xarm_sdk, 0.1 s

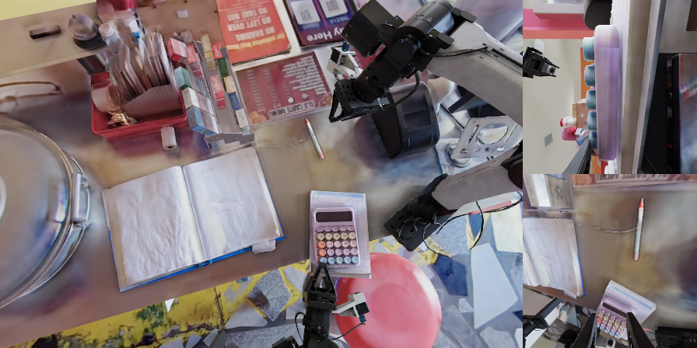R 294 -317 348, 12 32 -94, -32 -88 -34, 29. L 55 -99 167, 69 -72 -5, -4 4 -100, 35. Camera 154 4 910, 24 -18 -95, -62 -79 -1
right.set_servo_cartesian([294.2, -316.6, 347.8, -159.9, -0.2, -20.3])
right.set_gripper_position(263)
left.set_servo_cartesian([55.4, -99.4, 167.3, -93.1, 0.0, -136.5])
left.set_gripper_position(311)

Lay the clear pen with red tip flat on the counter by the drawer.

right.set_servo_cartesian([294.6, -316.6, 346.7, -160.0, -0.1, -20.3])
right.set_gripper_position(272)
left.set_servo_cartesian([58.3, -96.8, 168.0, -93.1, 0.0, -135.0])
left.set_gripper_position(2)
